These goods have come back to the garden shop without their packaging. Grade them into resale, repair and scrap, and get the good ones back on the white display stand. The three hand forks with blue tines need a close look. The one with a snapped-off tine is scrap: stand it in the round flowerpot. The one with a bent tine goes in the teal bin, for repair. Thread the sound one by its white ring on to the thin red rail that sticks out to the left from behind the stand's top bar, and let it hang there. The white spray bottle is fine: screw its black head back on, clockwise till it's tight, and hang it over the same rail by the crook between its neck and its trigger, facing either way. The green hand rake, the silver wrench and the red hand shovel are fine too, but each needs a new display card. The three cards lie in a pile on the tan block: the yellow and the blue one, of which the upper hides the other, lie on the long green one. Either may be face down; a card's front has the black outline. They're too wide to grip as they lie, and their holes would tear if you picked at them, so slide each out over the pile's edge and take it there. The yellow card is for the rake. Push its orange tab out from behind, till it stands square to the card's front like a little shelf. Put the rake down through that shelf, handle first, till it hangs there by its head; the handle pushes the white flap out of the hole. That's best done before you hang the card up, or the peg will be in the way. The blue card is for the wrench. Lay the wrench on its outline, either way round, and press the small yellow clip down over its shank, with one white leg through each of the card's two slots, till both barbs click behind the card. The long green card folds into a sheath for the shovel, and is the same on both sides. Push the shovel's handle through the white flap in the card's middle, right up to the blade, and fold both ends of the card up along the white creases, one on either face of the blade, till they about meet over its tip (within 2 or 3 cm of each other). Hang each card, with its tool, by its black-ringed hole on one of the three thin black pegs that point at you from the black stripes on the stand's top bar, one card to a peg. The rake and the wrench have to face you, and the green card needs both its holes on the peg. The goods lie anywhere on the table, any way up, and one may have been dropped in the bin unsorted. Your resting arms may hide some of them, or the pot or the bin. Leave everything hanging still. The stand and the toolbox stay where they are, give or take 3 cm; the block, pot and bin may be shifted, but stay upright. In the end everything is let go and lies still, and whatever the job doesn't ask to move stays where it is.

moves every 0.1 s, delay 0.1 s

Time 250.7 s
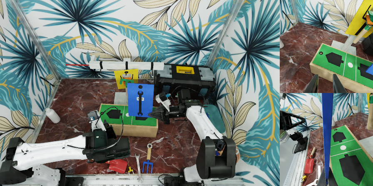C552 R518663344404526505513531594003 L458661334485542590596484523027

R517506512507502500497
R516506514507502500497
R516506514506502500497
R516508516506502500497
R516508518506501500497
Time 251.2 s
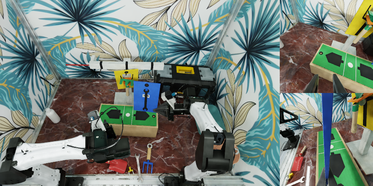C552 R525664351404524512516516597003 L458661334485542590596484523027

R515509519505501500497
R513509518503501500497
R508508517
R505507518
R503508517496500500497
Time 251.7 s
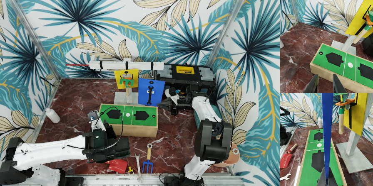C552 R530666361404523516517505598003 L458661334485542590596484523027

R502508517495500500497
R501508509494501500497
R500507502493501500497
R499507497493501500497
R499507496493501500497
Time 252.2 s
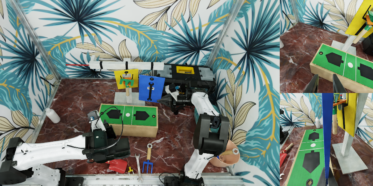C552 R531666367404523516517503599003 L458661334485542590596484523027

R500507496493501500497
R500507495492501500497
R500507495493500500497
R499507495494500500497
R500506496495500500497
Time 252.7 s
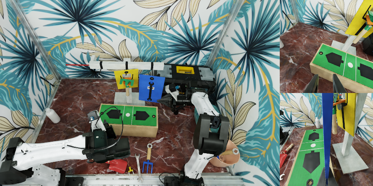C552 R531666367404523516517505598003 L458661334485542590596484523027

R500506498497500500497
R500504499
R500503500
R500502500
hold
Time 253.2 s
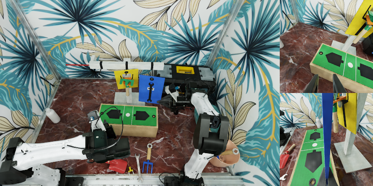C552 R530668366404523515517508598003 L458661334485542590596484523027

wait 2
R501501503
R502502506
R501501506
R501499508
R502496510503500499497
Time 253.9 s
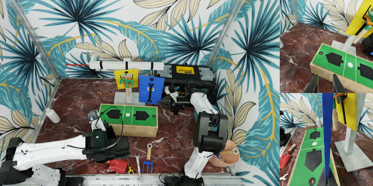C552 R531670366404523514517512598003 L458661334485542590596484523027

R502495509504500499497
R501495507503500499497
R501495504503500499497
R501495504503500499497
R501495504503500499497
R501495504503500499497
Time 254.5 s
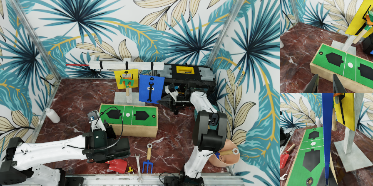C552 R531670368404523514517511598003 L458661334485542590596484523027

R501496503503500499497
R501498502
hold
hold
hold
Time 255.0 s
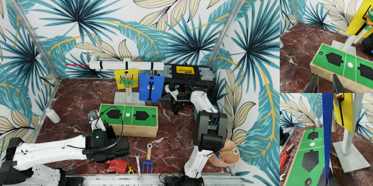C552 R531669369404523515517509598003 L458661334485542590596484523027

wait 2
R501500500
R502500500
R502501500
R502501500
hold
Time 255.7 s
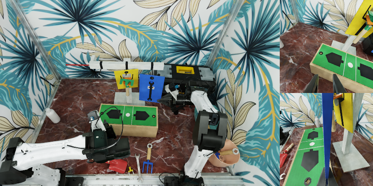C552 R531669369404524515517508598003 L458661334485542590596484523027

hold
hold
R501500500498501501497
R501500500496501501497
R500500500494501501497
R500500500493502501497
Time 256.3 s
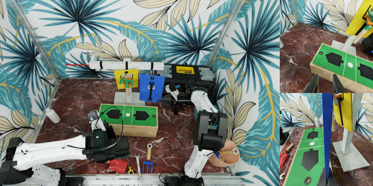C552 R532669369404524515518509598003 L458661334485542590596484523027

R499500500492502502497
R499499500492502502497
R499499499493501501497
R499499499493501501497
R499500499493501501497
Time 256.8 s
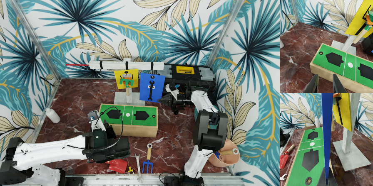C552 R532669369404524515519513597003 L458661334485542590596484523027

R499501499495501501497
R499500499497501501497
R499501499497501501497
hold
R500501498
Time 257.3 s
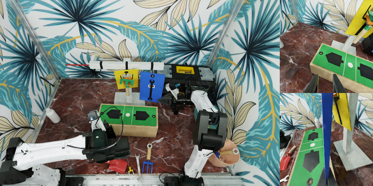C552 R532668369404524515519517597003 L458661334485542590596484523027

R500501497
R500501497
R500501502500500500497
R501501508502500499497
R501501512504500499497
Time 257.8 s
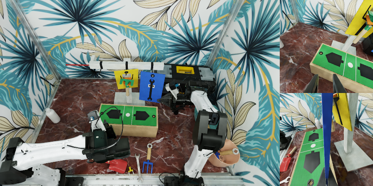C552 R531668369404522515519518596003 L458661334485542590596484523027

R501501517505500498497
R500501520506500498497
R500501520506500498497
R499501517506500498497
R499501516506500498497
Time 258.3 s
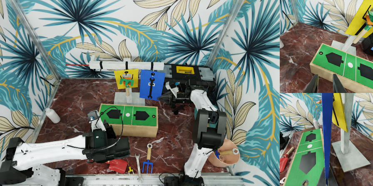C552 R532669373404522516520516597003 L458661334485542590596484523027

R499501516506499498497
R499501517506499499497
R499500514506499499497
R499500509505499499497
R498500507504499499497
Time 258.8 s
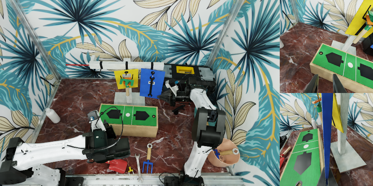C552 R532669376404523517521514597003 L458661334485542590596484523027

R498501507504499499497
R498501507504499499497
R499501507504499499497
R499501506504499499497
R499501506504499499497
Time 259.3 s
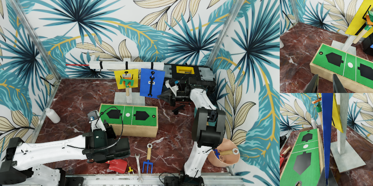C552 R532669376404523517521514597003 L458661334485542590596484523027

R499501505504499499497
R499501504503499499497
R499501502
hold
hold
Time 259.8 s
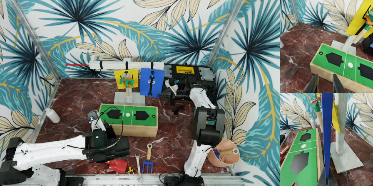C552 R532669378404523518521512597003 L458661334485542590596484523027

R499500499501500500521
R499500499501500500521
R499499499500500500516
R499499498
R499500498
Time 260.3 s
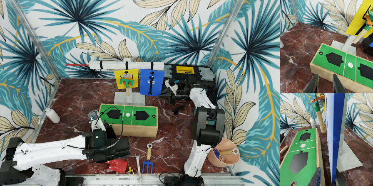C552 R532670378404523518521510597023 L458661334485542590596484523027

R499499498
R499499498
R500499499
R500498499
R500498499
R500498499
R500497500
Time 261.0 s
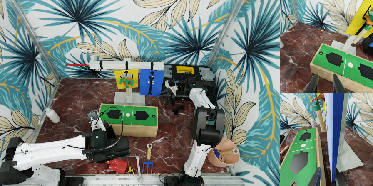C552 R532670378404523518521512597023 L458661334485542590596484523027

R500497500
R500497500
R500497500
R500497500
R500497500
R500497500
R500497500
R497498500
R494499501
R494500501
R496502501
R499503501
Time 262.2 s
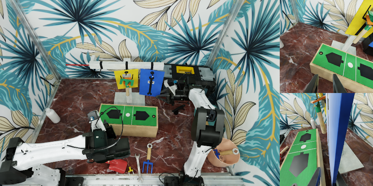C552 R530669378404523517520510597023 L458661334485542590596484523027

R501503500
R501503500
R501503500
R501502500
R501502500
R501502500
R501502500
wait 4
R500501500500500500477
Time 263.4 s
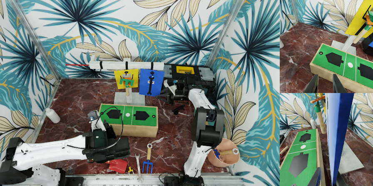C552 R530670378404523518520511597023 L458661334485542590596484523028

R500501500500500500477
R500501500500500500491
hold
hold
hold
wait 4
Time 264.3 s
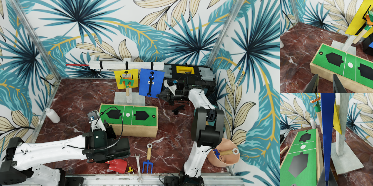C552 R530670378404523518520511597003 L458661334485542590596484523028

R500499498
R500498496
R500497492
R500496490
R500496489
R500496490
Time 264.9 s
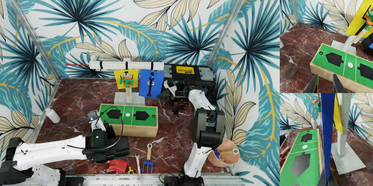C552 R530669376404522517520512597003 L458661334485542590596484523028

R500497492
R501497492
R501496491
R501496492
R501496495
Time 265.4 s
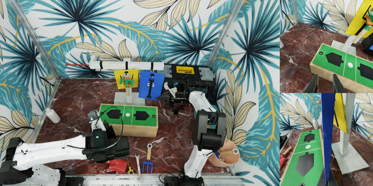C552 R530669373404522517520513597003 L458661334485542590596484523028

R501497498
R501497499
R501497499
R501497499
R500498499
